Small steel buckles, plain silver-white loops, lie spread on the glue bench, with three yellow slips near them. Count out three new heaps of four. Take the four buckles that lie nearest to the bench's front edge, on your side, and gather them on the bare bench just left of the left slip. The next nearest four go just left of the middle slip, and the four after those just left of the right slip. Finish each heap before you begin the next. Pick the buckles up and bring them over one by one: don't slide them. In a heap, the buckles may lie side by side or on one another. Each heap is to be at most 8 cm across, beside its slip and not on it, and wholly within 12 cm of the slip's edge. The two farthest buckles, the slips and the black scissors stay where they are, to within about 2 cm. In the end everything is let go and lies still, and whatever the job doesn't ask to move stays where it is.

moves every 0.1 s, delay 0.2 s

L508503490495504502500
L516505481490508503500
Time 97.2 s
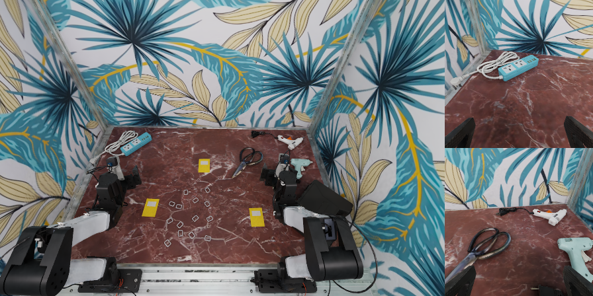C551 R561689380506528596600503493093 L400690373482529594598497520093

L527509467482514506492
L535514457476518508492
L540524450470520510484
L540529448466521511488
L538528447466521511483
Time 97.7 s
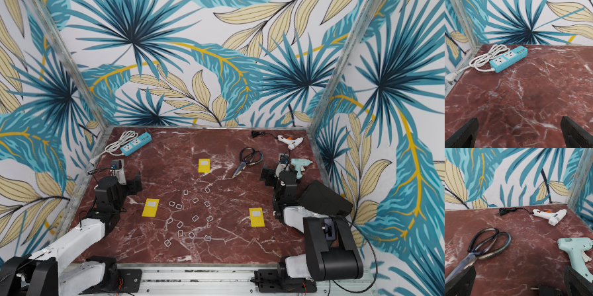C551 R561689380506528596600503493093 L408689364491540591600503508083

L536526445466521512489
L534525442466521512483
L533522442467520512488
L531520442468519512485
L530519442468519512491
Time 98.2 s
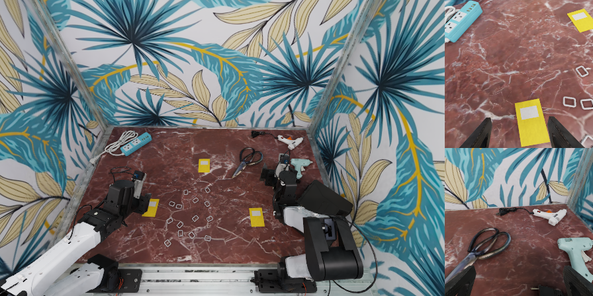C551 R561689380506528596600503493093 L428696345510573568595512473052

L528519441468517511495
L527516442469516511500
L527516443470516510500
L527517444470516510500
L523523449473513509500
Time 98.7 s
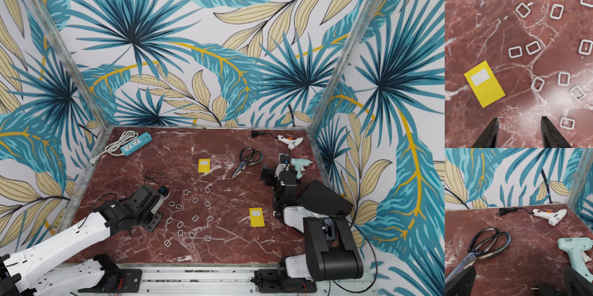C551 R561689380506528596600503493093 L442702327513592537583510445044

L521527454477511508500
L512525469484506505500
L506522481491501502500
L501515491495499500500
L498512494497498501500
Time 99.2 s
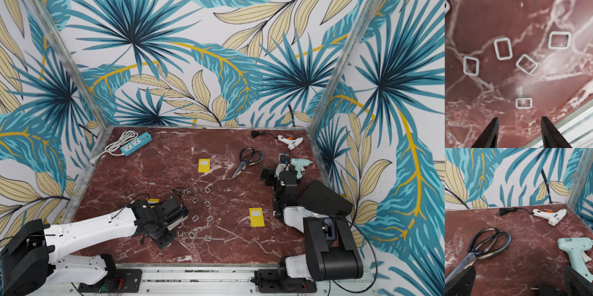C551 R561689380506528596600503493093 L452712312508599508570500428044

L498507495497499501500
L497505495498499501500
L496504495497499502500
L495504494497499502500
L495503494497499502500
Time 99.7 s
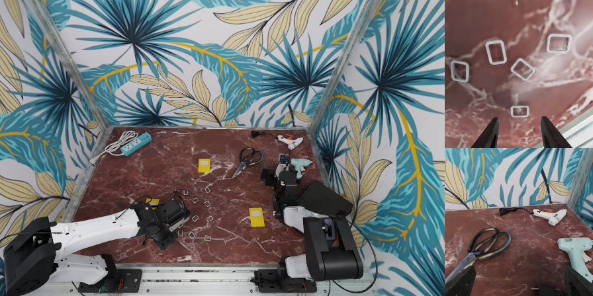C551 R561689380506528596600503493093 L453715311509599508570499429044

L495503494497499502500
L494503494497499503500
L494503494497499503500
L494503494497499503500
L495503494497499503500
L495503494497499503500
L495503494497499502500
L495502495498499502500
L495502495498500502500
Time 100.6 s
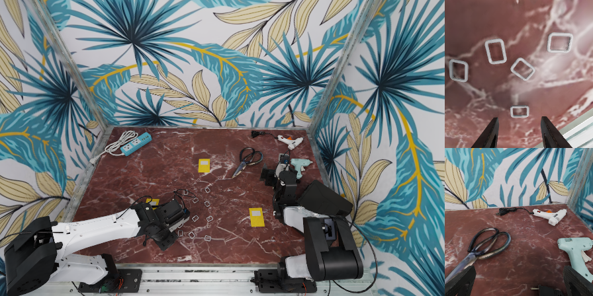C551 R561689380506528596600503493093 L453715311509599507571499429044

L495502495
L495502495498500502500
L496502495
L496501495
L496501495
L496502495
L496501495
L495501495
L495502495
L496501495
L496501495
L496504495496500504500
L497507495495500505500
L497508496494500506500
L498506496495500505500
L498504497496500504500
L498503497496500504500
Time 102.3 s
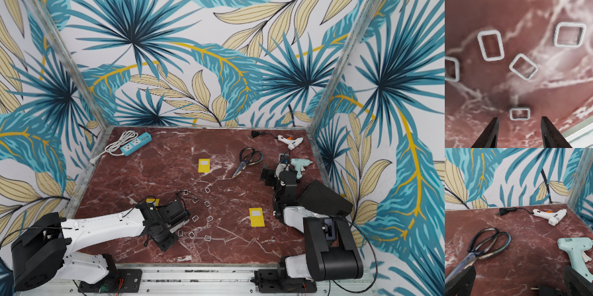C551 R561689380506528596600503493093 L452719310504600503571499430044

L498504496496500504500
L497504496496500504500
L497503496496500504500
L497504496496500504500
L497505496496500504500
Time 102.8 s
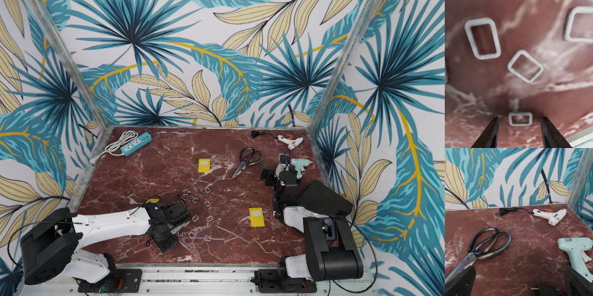C551 R561689380506528596600503493093 L451722309499600499571500429044

L496505495496500505500
L500500500500500500500
hold
hold
hold
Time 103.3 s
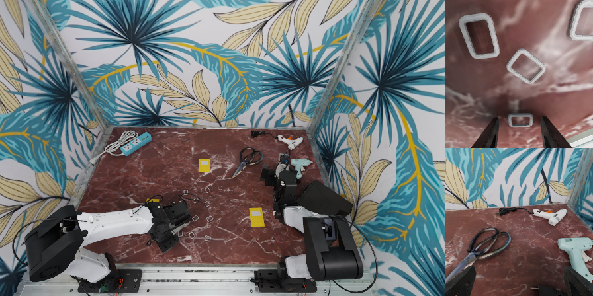C551 R561689380506528596600503493093 L451722309497600498571500429044

L499500499500500500460
L499500499500500500460
L497500498499500501477
L496500497499500502477
L495500497499500502477
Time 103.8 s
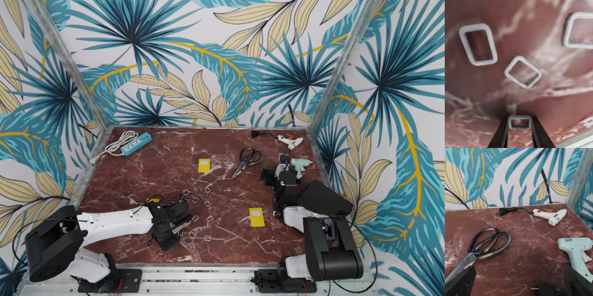C551 R561689380506528596600503493093 L452722310500600499571499429024

L495500497
L495500497
L495500497
L495500497
L495500497
L495500497
L496500497
L497500498
L497500498
L497500498
L497500498
L497500498
L497500498
L497500498
L497500498
L498500499
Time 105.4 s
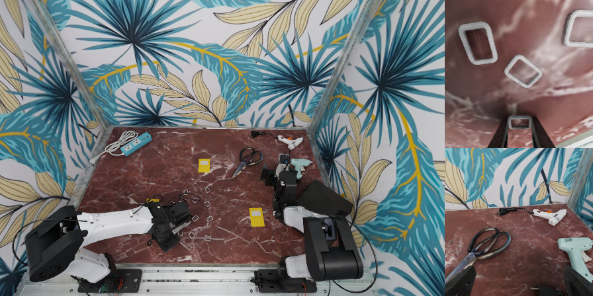C551 R561689380506528596600503493093 L452722309499600498571499430024

hold
hold
hold
L507483505506500492490
L513466510512500484490
L503452518510492486490
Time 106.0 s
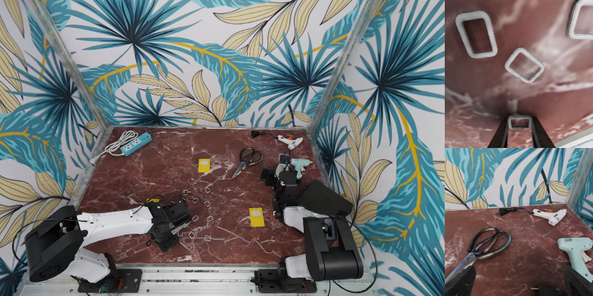C551 R561689380506528596600503493093 L451722309498600498571500430024

L490449524506484492490
L468465533499477499490
L455479539497474501490
L446491540496474501490
L447495541496477501490
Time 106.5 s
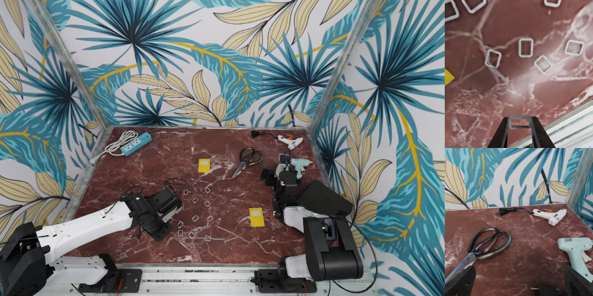C551 R561689380506528596600503493093 L445708317507600507583498444024

L451496544497480500490
L452498547497481499490
L452502548498481499490
L452505549499480499490
L461516543500485499490
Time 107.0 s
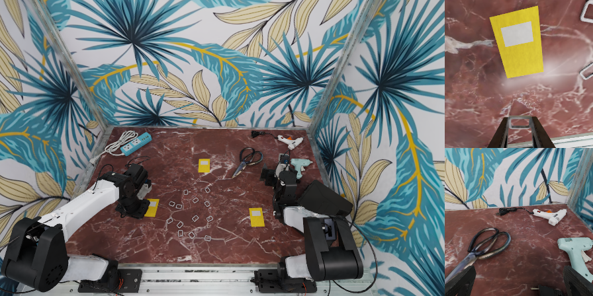C551 R561689380506528596600503493093 L418708333500600499599500485024

L469525539502489499490
L483529530504496499490
L491527525506499499490
L497520520507501499490
L498516515506501499490
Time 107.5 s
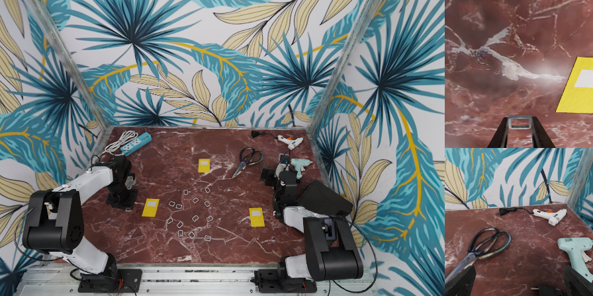C551 R561689380506528596600503493093 L406717341500600494600500502024

L498509514505501499490
L498506513504501499490
L499504512504501499490
L499503510503501499490
L498503509503501499490
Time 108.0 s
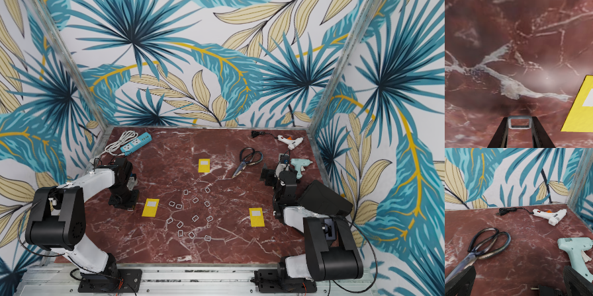C551 R561689380506528596600503493093 L406721343500600496600500502024

L499503508
L499503508
L499503508
L498503508
L498503508
L499502507
L499502506
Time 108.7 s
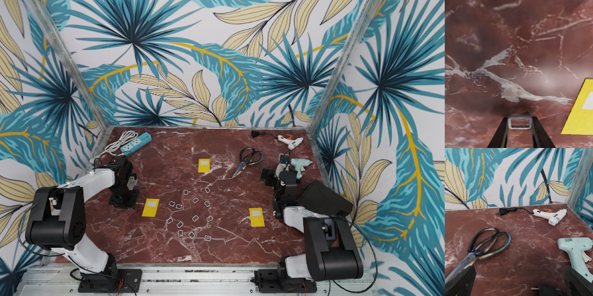C551 R561689380506528596600503493093 L406721344500600498600500501024

L499502505
L499502505
L499502505
L499502505
L499502505
L499502505
L500501504
L500500503
L501499503
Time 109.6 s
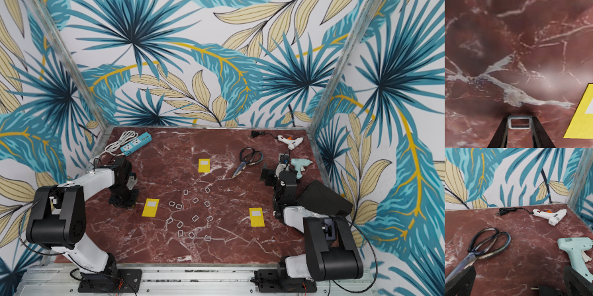C551 R561689380506528596600503493093 L405721344500600498600500501024

L501499502
L501499502
L501499502
L501499502
L501499502500500499514
L501499502500500499511
L501499502500500499510
L501499502
L500498502
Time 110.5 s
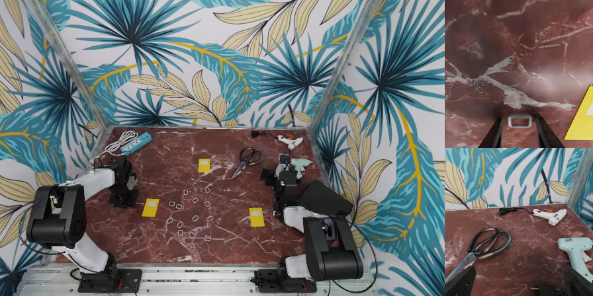C551 R561689380506528596600503493093 L405722344500600498600500501035

L500498502
L500481508508500500500
L500464514516500500500
L513451509515511500500
L526445500511521500500
L542460488504530501500
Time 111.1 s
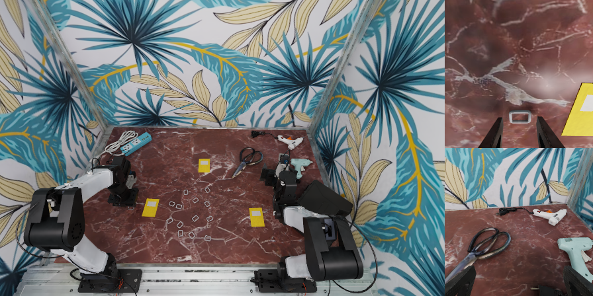C551 R561689380506528596600503493093 L405715347500600507600500500035

L552476479500534502500
L554489473499534502500
L553493473499534502500
L551496473500533502500
L551498473500533503500
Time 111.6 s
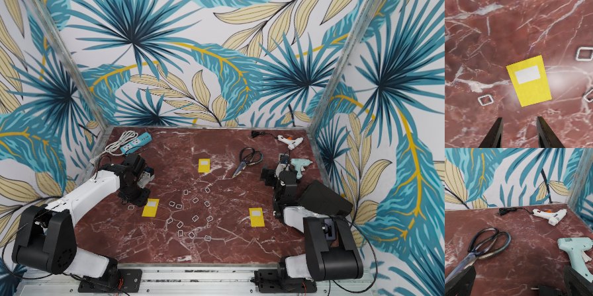C551 R561689380506528596600503493093 L426706342504599510591501458035

L550498474500532503500
L550498475501532503500
L550498478501532503505
L552498481501532503505
L553497483501533502500
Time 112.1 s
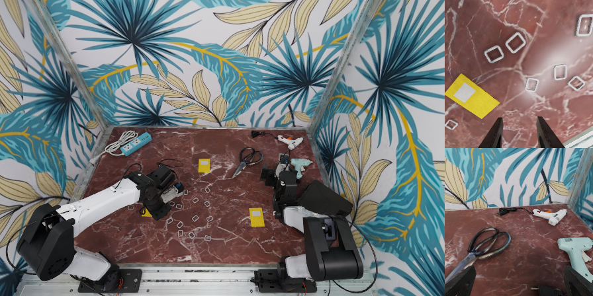C551 R561689380506528596600503493093 L449707331505600505562501422036

L553497482502533502500
L553497481502533502500
L553497480501533502500
L553499481501534502500
L552501480501534502500
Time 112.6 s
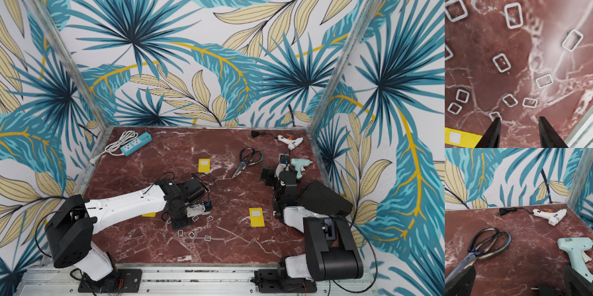C551 R561689380506528596600503493093 L472708323506600503522501402039

L547509481501530502500
L542517482501527502500
L527521488501517502500
L517520495502510500500
L510512500502504499500
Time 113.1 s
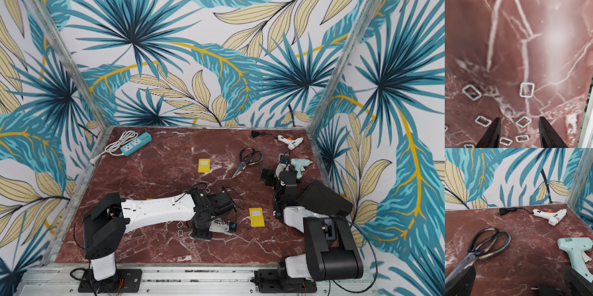C551 R561689380506528596600503493093 L490714316502600500485500401039

L507507501502502498500
L503506500
L500505499
L499504499
L499504499
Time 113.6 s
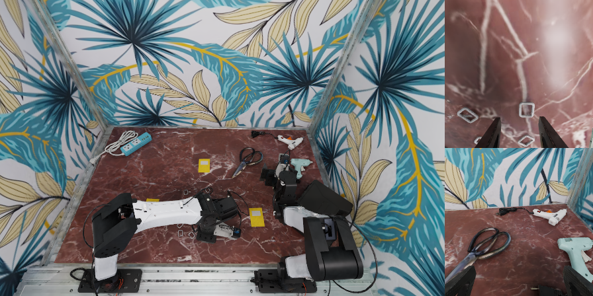C551 R561689380506528596600503493093 L493716316504600501483501402039

L499504498
L499504498
L499504498
L498504498
L498504498
L498503498
L499502499
L499502499
L499502499
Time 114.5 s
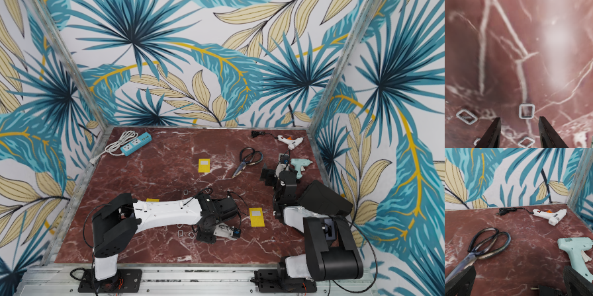C551 R561689380506528596600503493093 L492717316504600501482501402039

L499502499
L499502499
L499502499
L500502498
L500501498
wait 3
L499502498500501501500
L497504497
L496506496499502502500
L496506497
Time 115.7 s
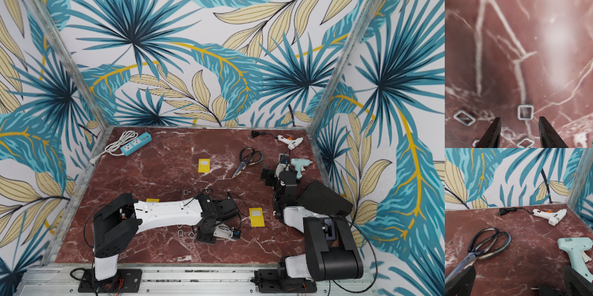C551 R561689380506528596600503493093 L492717315503600501481501402039

L498506498
L498507498499501502500
L498507499
L499507499499500502500
L499507499499500502500
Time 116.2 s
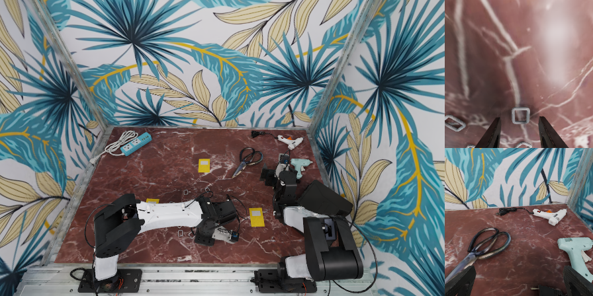C551 R561689380506528596600503493093 L490721314500600499480499402039

L499506499
L498507499499500503500
L497510499499500504500
L500500500500500500500
hold
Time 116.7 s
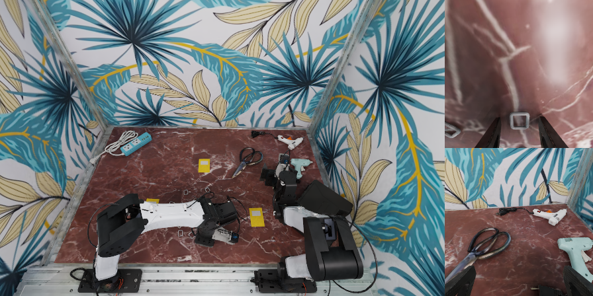C551 R561689380506528596600503493093 L490722314499600499480499402039

hold
hold
L500501500500500500461
L500500500500500500461
L500501500500500500482
L500501500500500500483
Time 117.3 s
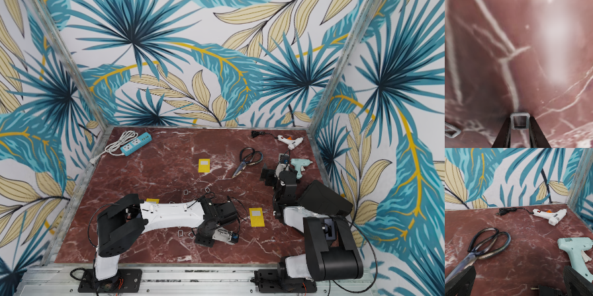C551 R561689380506528596600503493093 L490722314499600499480499402018

L500501500500500500483
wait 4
L504484502502500495490
L508467504504500490490
L496452509504489491490
L484439513504478492490
L465449518502469495490
L450465522499463498490
L441482523498461501490
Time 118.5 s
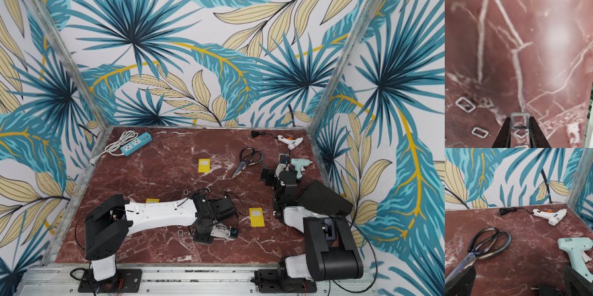C551 R561689380506528596600503493093 L489712316506600502488503401018

L439490520497461502490
L443491520498462500490
L445489520499462499490
L446489521499462498490
L447490520499462498490
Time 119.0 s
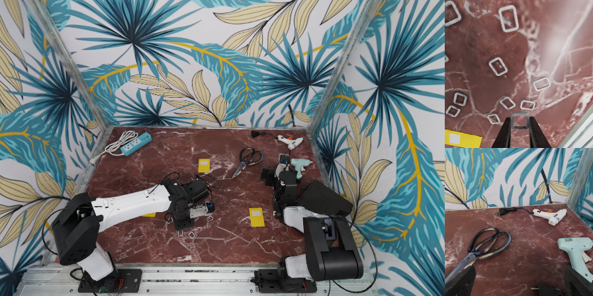C551 R561689380506528596600503493093 L464708326502600502539501408018

L446491520499462499490
L446491519499463499490
L447491518499463499490
L447492517499464499490
L447492517499464499490
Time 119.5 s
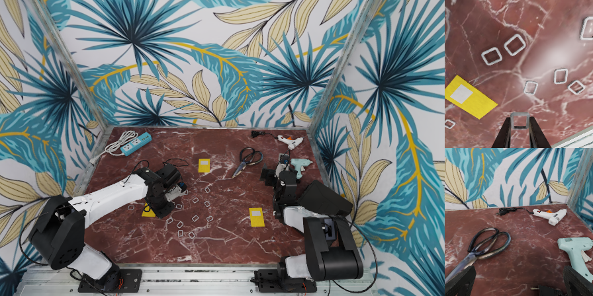C551 R561689380506528596600503493093 L441708336500600501577501437018

L447492517499464499490
L449496517499464499490
L450500517498464499490
L458512517498470499490
L465521518500475499490
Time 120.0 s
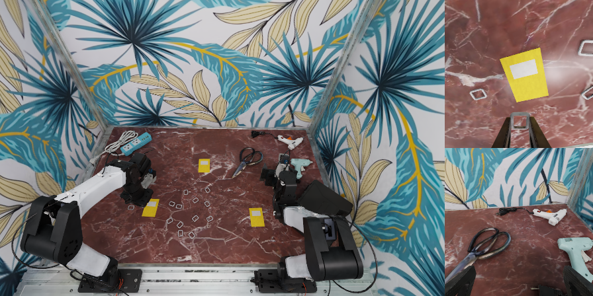C551 R561689380506528596600503493093 L418709342499600499598501479018

L480523515502484499490
L490523511503491499490
L497517507503495499490
L499511507503496499490
L499504507503496499490
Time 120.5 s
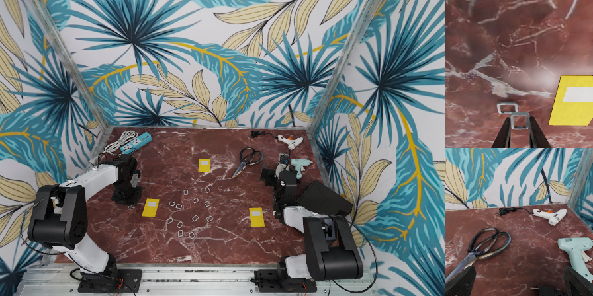C551 R561689380506528596600503493093 L409718345499600496600501497018

L499500506503496499490
L499498504502496499490
L499498501501496499490
L499497501500497499490
L499497501500497499490
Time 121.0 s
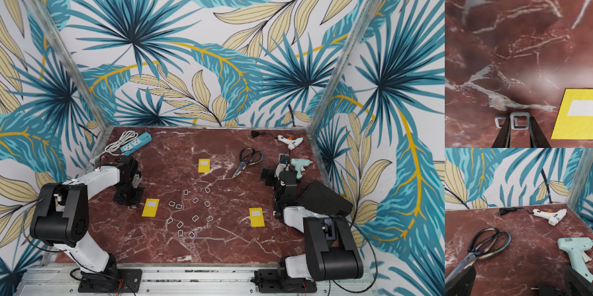C551 R561689380506528596600503493093 L409721346499600498600501498018

L499497501500497499490
L499497501500497499490
L499497501500497499490
L499497501500497499490
L499497501500497499490
L499497501
L500497501
L501497501
L501497501
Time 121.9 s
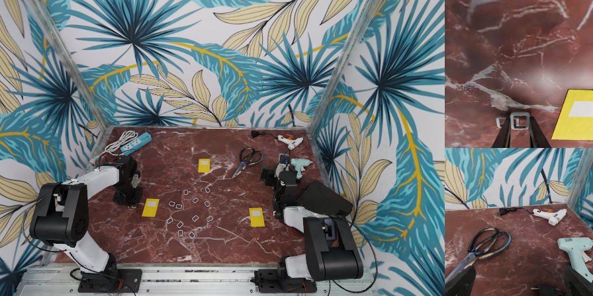C551 R561689380506528596600503493093 L409721346500600498600500500018

L501497502
L501497502
L500497502
L500497502
L501497502
L501497502
L500497502
L501497502
L501497502
L501497502
L501497502501500500514
L500497502501500500511
L500497502501500500509
L500497502
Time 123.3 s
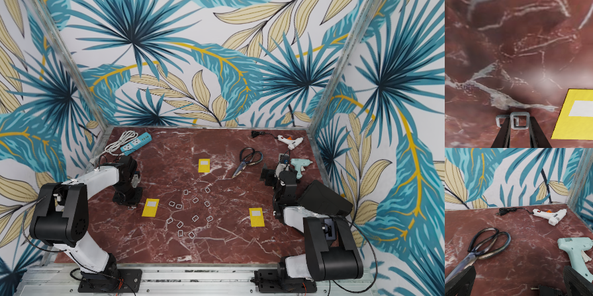C551 R561689380506528596600503493093 L409721346500600497600500501024

L500497502
L501497502
L501481507508500499500
L501464512515500499500
L514453505514508499500
L527449495510515499500
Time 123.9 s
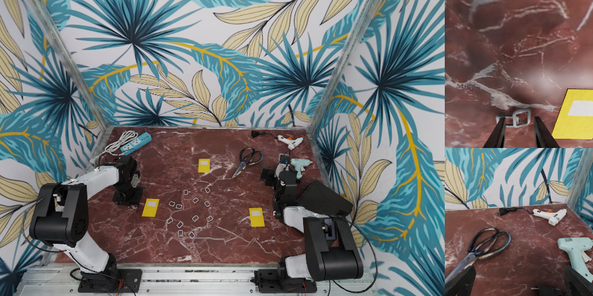C551 R561689380506528596600503493093 L409718347500600501600500501029

L551466479503523500507
L569484465498529501507
L576496456497530501510
L574501454497528501506
L571503455498526502507
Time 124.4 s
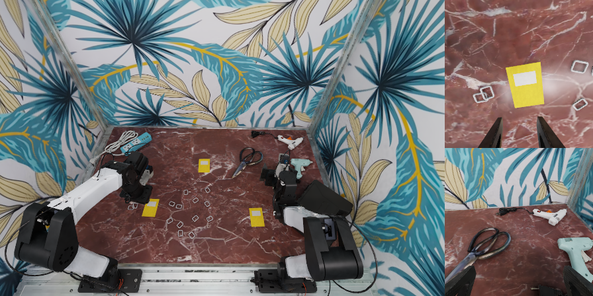C551 R561689380506528596600503493093 L427705343503600509597499475037

L571503457498525502500
L571505460498525502500
L574507464499525501500
L561514472500519500500
L550521478501514500500
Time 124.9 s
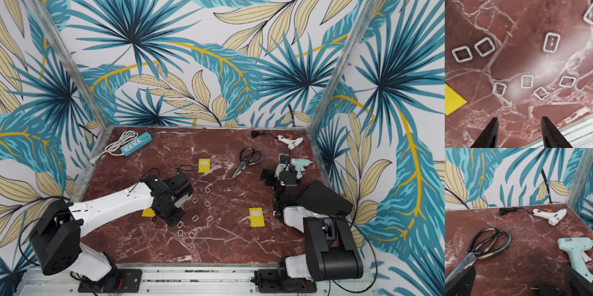C551 R561689380506528596600503493093 L459706325504600503578498438045

L530524490501507499500
L519523498502502498500
L511516503503500497500
L506513502502500498500
L502511500
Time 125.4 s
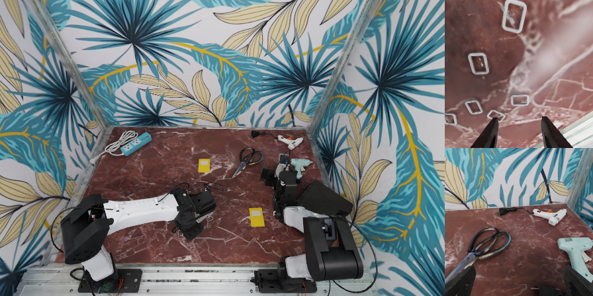C551 R561689380506528596600503493093 L474714318504600501567498426045

L501509499
L500508498
L499507498
L498507498
L498507498
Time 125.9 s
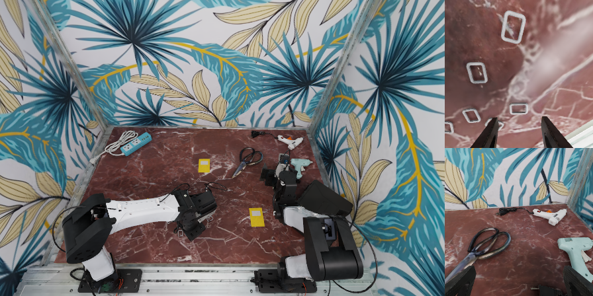C551 R561689380506528596600503493093 L475715319505600502568498426045

L498507498
L498507498
L498507498
L498507498
L498506498
L500504499
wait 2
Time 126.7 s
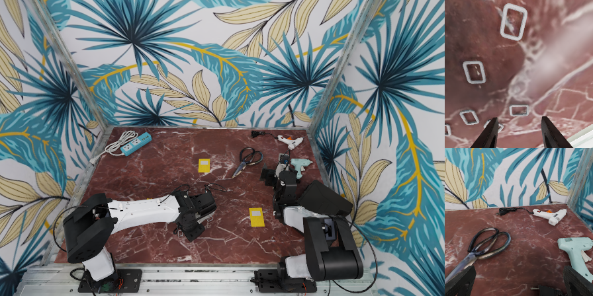C551 R561689380506528596600503493093 L475717318504600501568498426045

hold
hold
L500503499
L500506499500501502500
L499507499
L499508499499501503500
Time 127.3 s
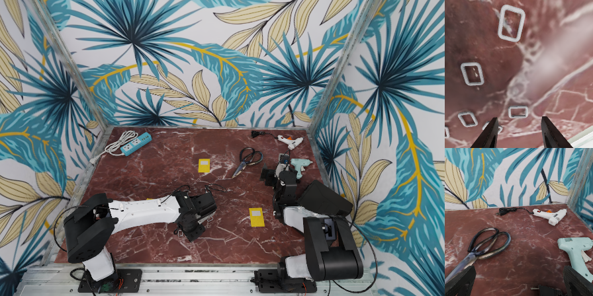C551 R561689380506528596600503493093 L475717318505600501567498426045

L498507500
L498506500500500502500
L498507500499501503500
L497507500499500503500
L497507500499500503500
